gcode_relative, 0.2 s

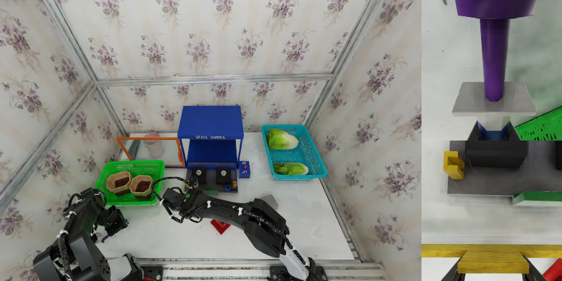R 258 88 71, 47 -3 -88, -1 -100 3, 56. L 181 396 49, 12 -13 -98, 75 66 0, 22. Camera -60 -4 860, 66 2 -75, 0 -100 -3

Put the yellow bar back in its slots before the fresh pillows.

T1 G91 G1 X0.1 Y-0.2 Z0.7 A0.0 B0.0 C0.0 S45.4
T2 G91 G1 X0.0 Y0.0 Z0.0 A0.0 B0.0 C0.0 S14.5
